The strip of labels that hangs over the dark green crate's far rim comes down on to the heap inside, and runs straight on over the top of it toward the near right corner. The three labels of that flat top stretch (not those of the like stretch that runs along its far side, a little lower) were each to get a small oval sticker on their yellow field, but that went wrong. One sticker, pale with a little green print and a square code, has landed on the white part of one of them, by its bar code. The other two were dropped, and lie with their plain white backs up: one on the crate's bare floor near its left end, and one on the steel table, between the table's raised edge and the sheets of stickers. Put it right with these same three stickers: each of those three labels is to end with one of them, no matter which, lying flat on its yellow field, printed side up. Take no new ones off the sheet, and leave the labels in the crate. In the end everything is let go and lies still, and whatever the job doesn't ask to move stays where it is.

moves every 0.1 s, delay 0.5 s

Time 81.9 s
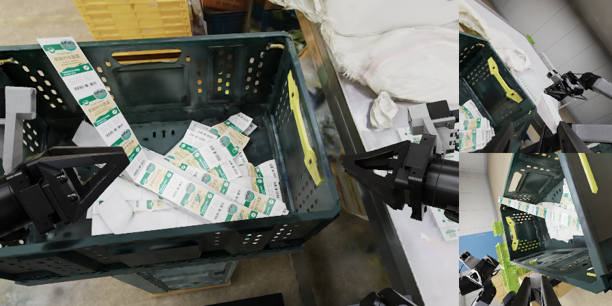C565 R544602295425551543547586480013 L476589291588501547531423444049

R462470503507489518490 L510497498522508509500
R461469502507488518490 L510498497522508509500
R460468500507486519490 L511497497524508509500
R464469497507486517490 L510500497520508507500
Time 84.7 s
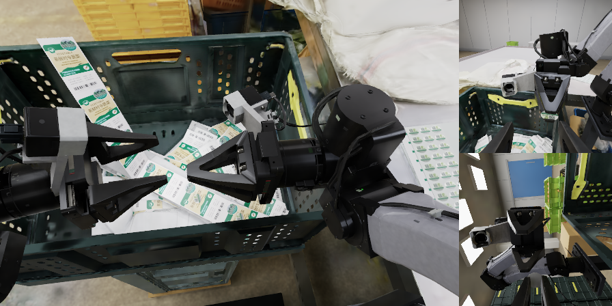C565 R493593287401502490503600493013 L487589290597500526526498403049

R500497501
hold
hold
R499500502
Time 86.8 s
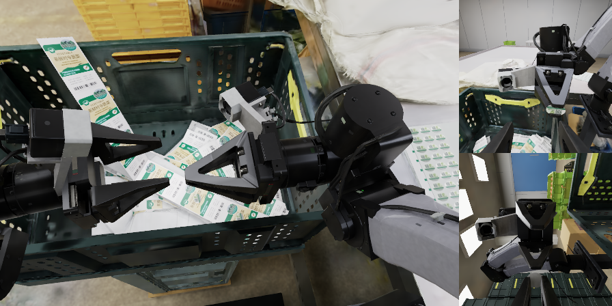C565 R492590285401500485500600498013 L487590290597501523523498403049

L506496496
L507496496501501500500
L505496498
L504497499501500500500
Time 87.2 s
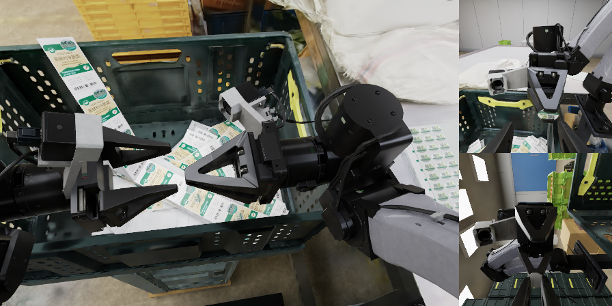C565 R492590285401500485500600498013 L491590287598501518518497402049

L505497499
L505497499
L503497501
L500497503502498499500
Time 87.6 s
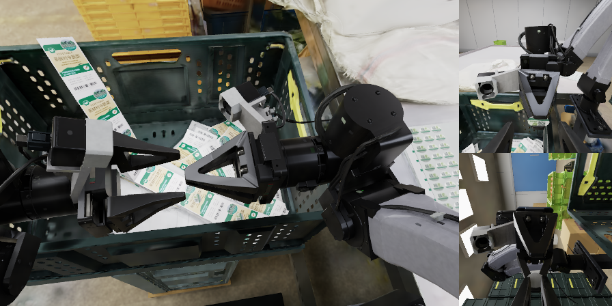C565 R492590285401500485500600498013 L493590285599501515515497401049

L499498503502498500500
L499497503502498500500
L499498503
L499498503
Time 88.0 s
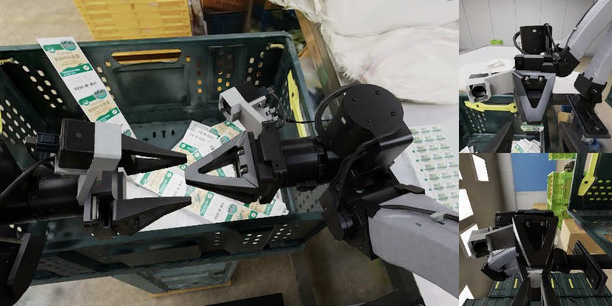C565 R492590285401500485500600498013 L494590284599501513513496401049

L499499502
L499499502
hold
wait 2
L499499500500499500460
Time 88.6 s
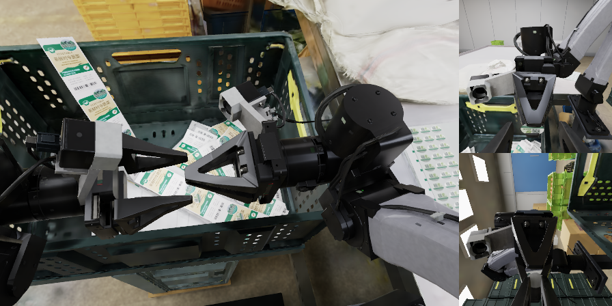C565 R492590285401500486500600498013 L494589285599501514514497401049

L500499500500500500460
L500500500500500500469
L500501499499501500482
L500501499499501500482
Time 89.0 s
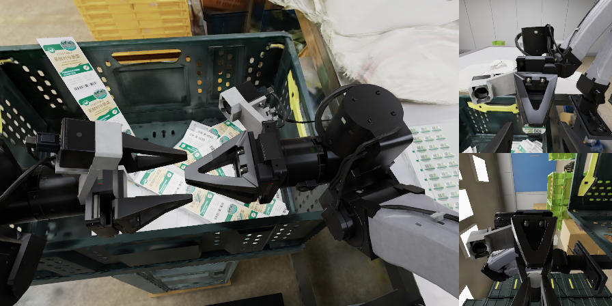C565 R492590285401500486500600498013 L494589285599501514514498401049

L500500499499501500482
hold
hold
hold
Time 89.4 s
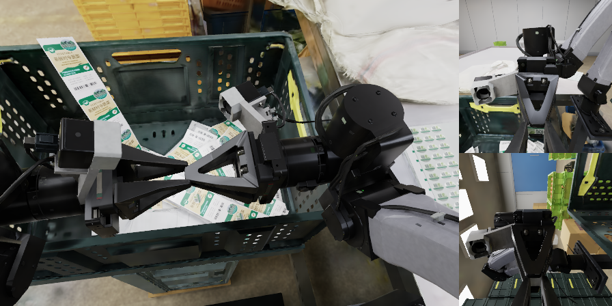C565 R492589285401500486500600498013 L494589285599501515515499401019

hold
R500501500500500499538
R500501500500500500538
R500500500500499500521
L500502499
L500502499
L500502499
R501501501 L499502500
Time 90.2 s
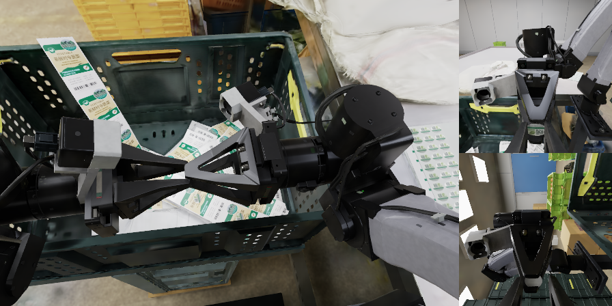C565 R492589285401500486500600498050 L494588285599501515515499401019

R502501502500501500500 L498503501
R509501505500503500500 L492507510499496502490
R515500507500505500500 L486511519498493504490
R518500508499507500500 L481518530496488509490
R517499504500507500500 L479523536496485514490
R514499501499506500500 L483534536495484519490
R512499502498506499500 L485544534494483522490
R508501501497504499500 L489541523494487518490
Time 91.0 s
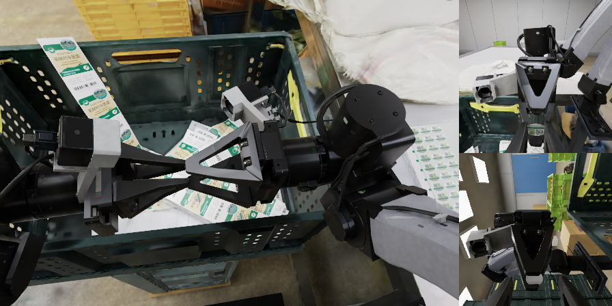C565 R494590288401500490500600498050 L493589287598502518518497402019

R508501502497505499500 L489545523493489520490
R509502504497506499500 L489545526494490522490
R508502503497506500500 L491534522497493518490
R508502504498507500500 L491536522497494520490
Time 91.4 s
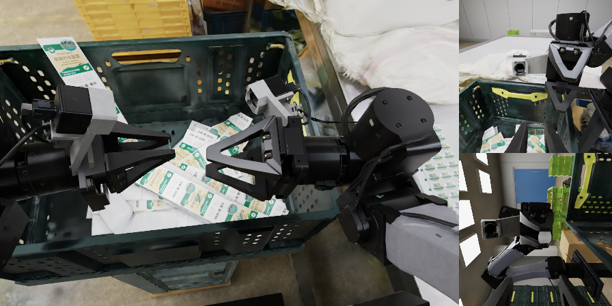C565 R499588290400499498499600501050 L488593298594515531531499405019

R508502506498508500500 L492539522496496523490
R507499506499507500500 L494532519498497519490
R508497507498508500500 L493535520497499521490
R509499507497509500500 L491539520496499523490
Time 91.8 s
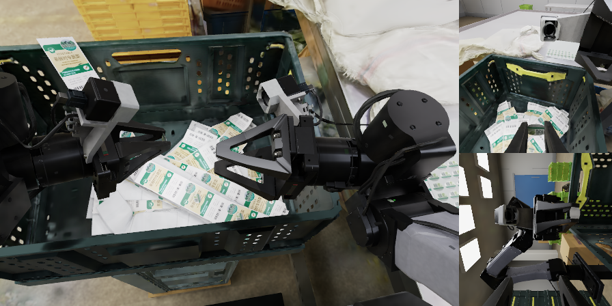C565 R501588290400500502500600500050 L485603304587531538541498409019

R508501506496507500500 L494532518497501519490
R508502506495508500500 L493535518496502521490
R509502507495508500500 L491538518495503523490
R508502506495507500500 L493532515496503519490
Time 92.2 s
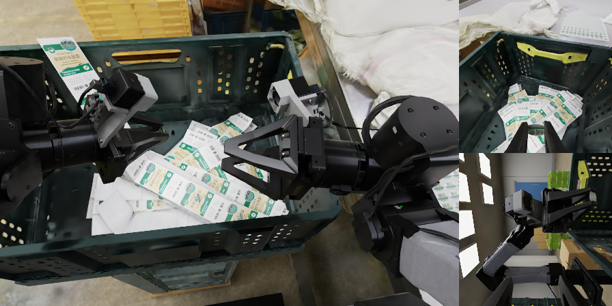C565 R503588292400500509500600501050 L483613311577549541545503411018

R509502507495508500500 L492537512495504521490
R509502507494509500500 L490542510493505523490
R511502508495510500500 L489549508492508526490
R512501509495511500500 L486555501491509527490
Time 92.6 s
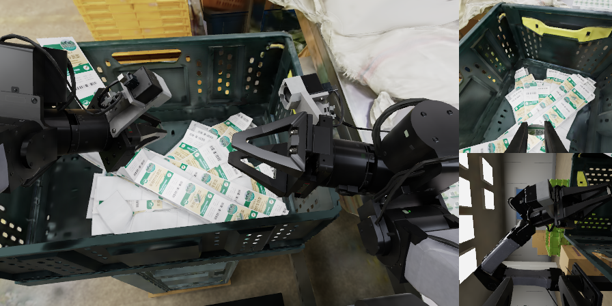C565 R505587293401499514500600502050 L481620318568562539545507411019

R509503507494508500500 L487544493493508521490
R509504507494508501500 L487543491492509521490
R509504507495509501500 L487544492492510522490
R508503506495508501500 L490537495494509518490
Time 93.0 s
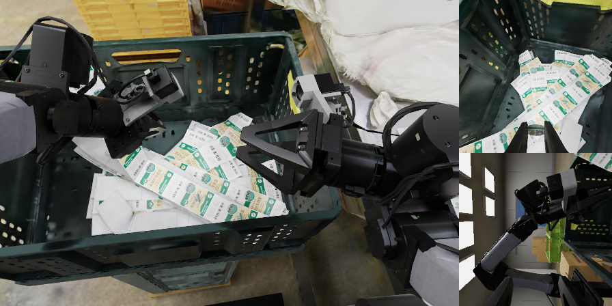C565 R508586295402499521500600503050 L479628324556575535541512409018

R507500505496506501500 L489543491492510519490
R506501505496506500500 L486546490490511520490
R505502505496505500500 L489538493492510517490
R503502503496504500500 L488542490490512518490
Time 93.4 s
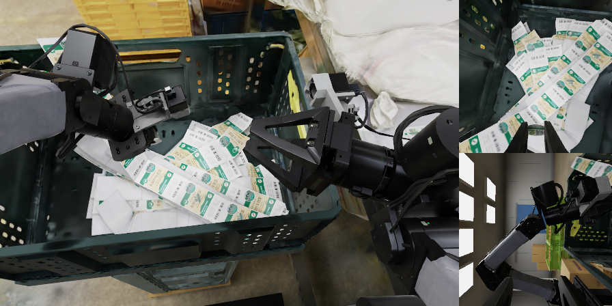C565 R511586297405500530500600501050 L475641325539588526532513406018

R503501503497502501500 L487544487489513520490
R502501502498502501500 L490537490490512516490
R502501502 L491543486489512517490
R501501501 L491546485487513518490
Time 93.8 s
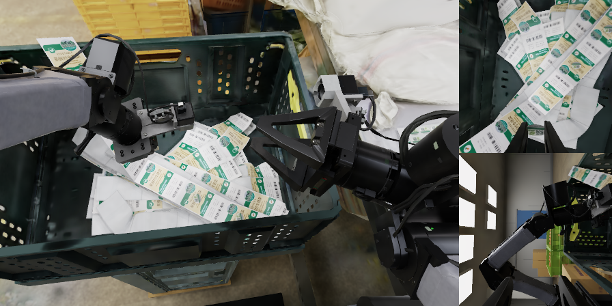C565 R512586298406500534500600501050 L473651325528594519524513404018

L493538488489511515490
L493540485490510512490
L492536483491507509490
L493536486493506508490
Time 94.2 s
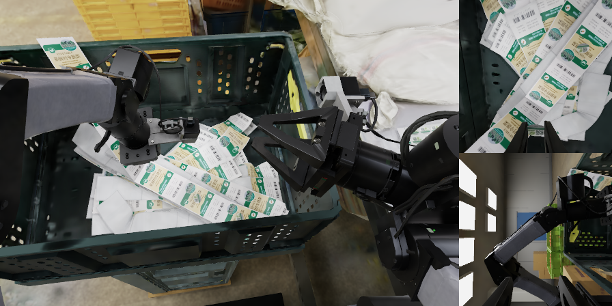C565 R513586298406500535500600499050 L471661325515598512514510401018

L495531488494505507490
L496527489495505505490
L498524493497505504490
L498523495498504503490
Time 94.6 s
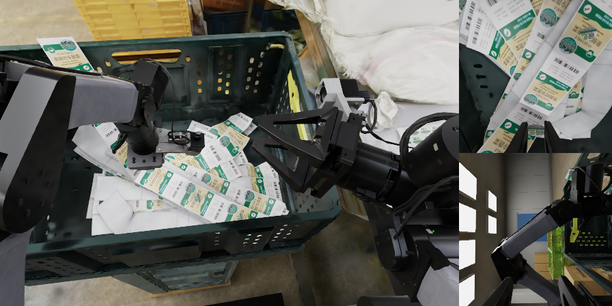C565 R513586298407500536499600497050 L470671325505600505505504400018

L498523494498504503490
L498522493497504503490
L498521493497504503490
L498521493497504503490
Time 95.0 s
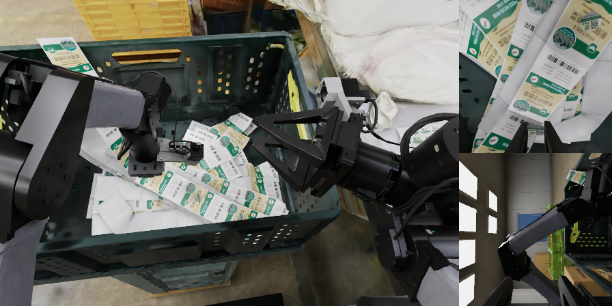C565 R513586298407500536499600498050 L470677323502600501503501400018

L498521492498504503490
L498519492498504503490
L498516492497504503490
L497515490497504503490
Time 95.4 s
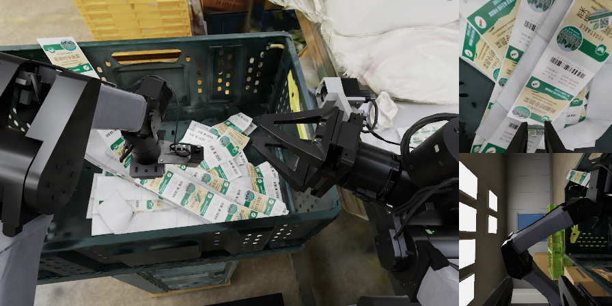C565 R513586298407500536499600499050 L470681323502600501503501400018

L497515489496503503490
L497514489496503503490
L497514489496503503490
L498512490497503503490
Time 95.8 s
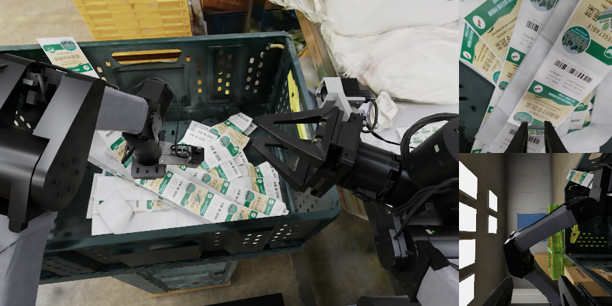C565 R513586298407500536499600499050 L470682324502600502503502400018

L499506494498503502490
L500502498
L499500499
hold
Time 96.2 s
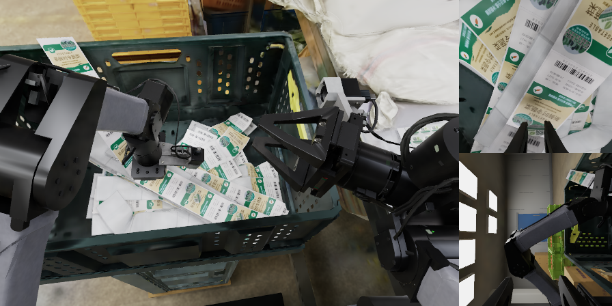C565 R513586298407500536499600499050 L469684323501600501502501400018

hold
hold
L499500499499499500518
L499500499499499500518
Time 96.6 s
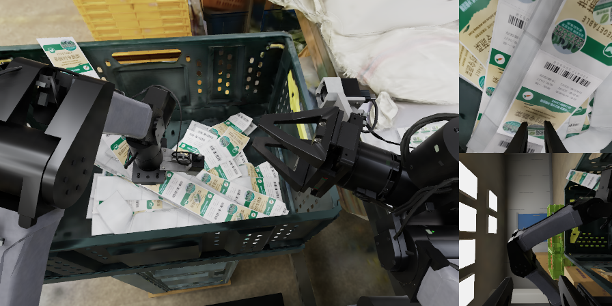C565 R513586298407500536499600499050 L469686322499600500499500400018

L499500499499499500515
hold
hold
L499500498
L499498498
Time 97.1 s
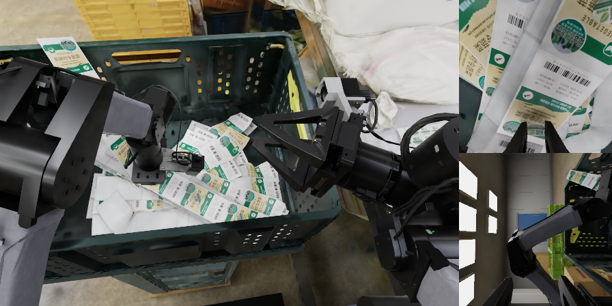C565 R513586298407500536499600498050 L469686322499600500499500400027

L499496498
L499481497
L499467497
L498445495
L498425495
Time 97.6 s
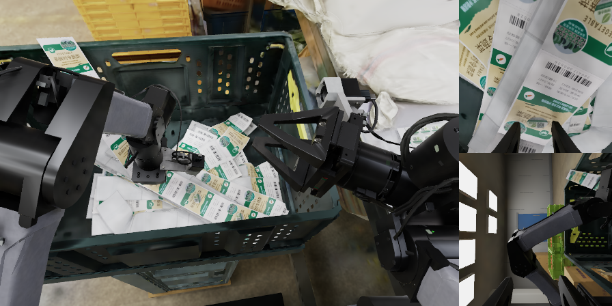C565 R513586298407500536499600498050 L469686322499600500499499400034

L498413493504499499500
L497413490503500499500
L496432485
L494450482
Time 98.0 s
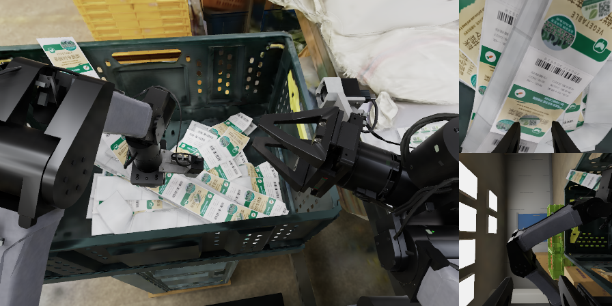C565 R513586298407500536499600498050 L468683319498600496499496400034

L495471483497500500500
L496481488
L499485493
L500485496
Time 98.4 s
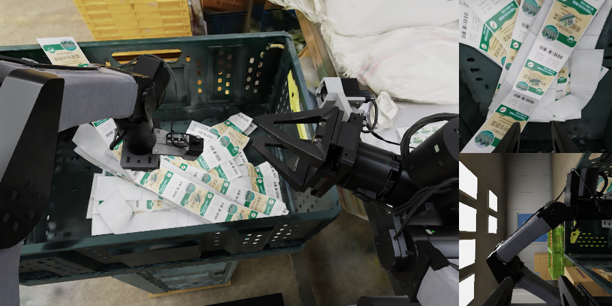C565 R513586298407500536499600498050 L469661321499600501499501400034

L500485498
L500485498
L501487499
L501491499
